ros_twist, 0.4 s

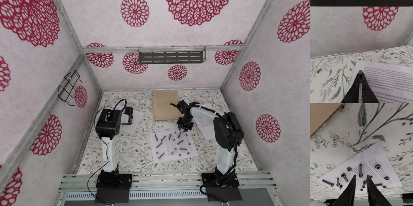R 304 -125 46, -8 11 -99, -48 -87 -6, 24. L 401 422 42, 22 94 -25, 97 -22 0, 6. Camera -125 61 880, 63 0 -77, -1 -100 -1

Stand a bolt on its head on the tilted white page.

right_twist: {linear: {x: 0.000, y: 0.000, z: 0.000}, angular: {x: 0.00, y: 0.00, z: 0.00}}
right_gripper: {position: 0.025}
left_twist: {linear: {x: -0.001, y: -0.002, z: -0.001}, angular: {x: 0.00, y: 0.00, z: 0.00}}
left_gripper: {position: 0.000}
